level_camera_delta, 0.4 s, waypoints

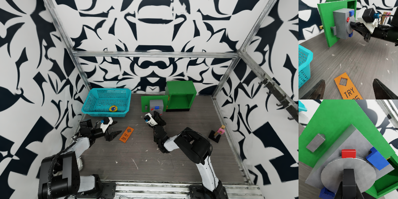R 64 740 493, 0 0 100, 72 -69 0, 14. L -193 718 381, 84 27 48, 49 0 -87, 76. Camera 873, 1 76 65, 100 -1 0

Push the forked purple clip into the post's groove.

R499500502498499504486 L500500500500500500501
